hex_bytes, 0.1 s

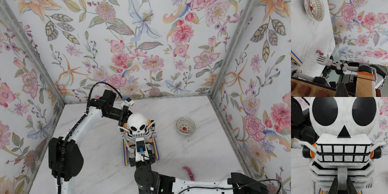R -39 600 316, -16 3 99, 99 -1 16, 12. L -54 626 445, 95 27 -15, 26 -96 -8, 0. Camera 866, -2 72 70, 100 2 0

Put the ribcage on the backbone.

7EE81281C7F9849802FFF7DB81F8257EE7987DAFFF
